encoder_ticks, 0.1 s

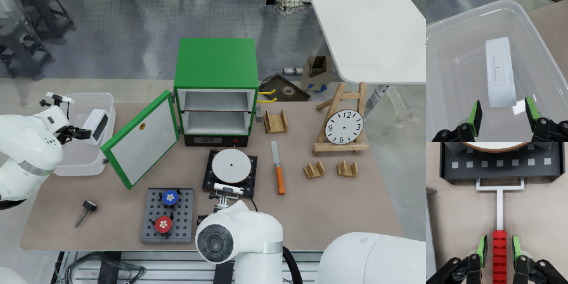R joints 7 -11 57 -147 -27 146 97, 266 -20 29, 42 -7 -91, -17 -99 -1, 40. L joints -34 -12 40 -149 -38 175 56, 558 477 102, 61 -12 -79, -22 -98 -2, 65. Camera 1 -1 867, 56 1 -83, 1 -100 -1
2126,1927,2702,371,1739,3709,3153,40,1661,1907,2502,358,1615,4044,2690,65

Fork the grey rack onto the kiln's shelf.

2106,1947,2717,376,1705,3711,3178,40,1661,1907,2502,358,1615,4044,2690,65
